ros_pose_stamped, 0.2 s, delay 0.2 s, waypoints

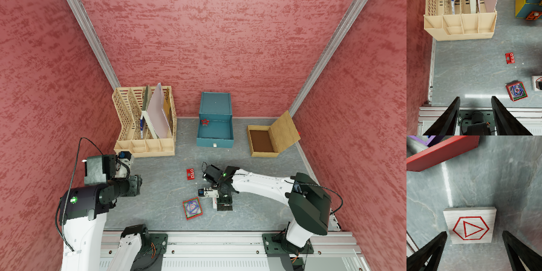R 183 -38 32, 2 1 -100, 100 3 2, 93. L 177 321 234, 51 0 -86, 1 -100 1, 56. Camera -47 59 799, 63 -1 -78, 0 -100 1
right_pose: {position: {x: 0.1826, y: -0.0378, z: 0.0315}, orientation: {x: 0.697, y: 0.717, z: 0.010, w: 0.003}}
right_gripper: {position: 0.0931}
left_pose: {position: {x: 0.1770, y: 0.3215, z: 0.2341}, orientation: {x: 0.965, y: 0.007, z: 0.263, w: 0.001}}
left_gripper: {position: 0.0556}

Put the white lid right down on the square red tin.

right_pose: {position: {x: 0.1778, y: -0.0371, z: 0.0211}, orientation: {x: 0.700, y: 0.715, z: 0.000, w: 0.002}}
right_gripper: {position: 0.0935}
left_pose: {position: {x: 0.1769, y: 0.3213, z: 0.2341}, orientation: {x: 0.965, y: 0.002, z: 0.262, w: -0.001}}
left_gripper: {position: 0.0567}
